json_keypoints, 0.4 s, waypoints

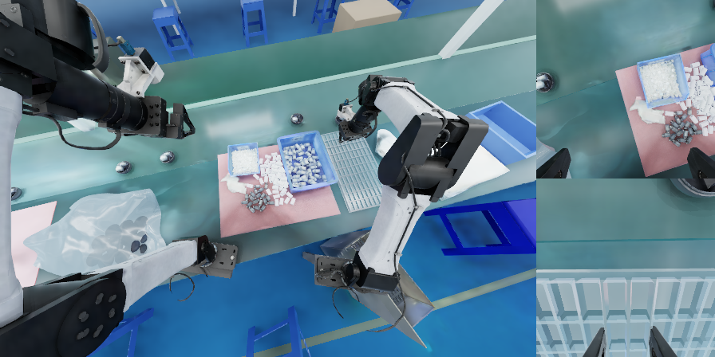R 491 -240 44, 10 1 -99, 33 -94 2, 36. L 275 273 307, 44 -1 -90, 1 -100 1, 95. Camera 64 8 572, 38 9 -92, 12 -99 -5
{"right": {"points": [479.0, -241.5, 163.0, 482.0, -213.6, 43.0, 500.5, -266.1, 44.2]}, "left": {"points": [222.8, 273.7, 415.0, 275.9, 215.3, 307.9, 274.8, 329.9, 306.3]}}

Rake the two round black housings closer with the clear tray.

{"right": {"points": [477.3, -238.7, 136.1, 478.7, -227.5, 16.2, 485.5, -246.3, 16.2]}, "left": {"points": [222.7, 273.7, 415.1, 275.8, 215.3, 308.1, 274.7, 329.9, 306.4]}}
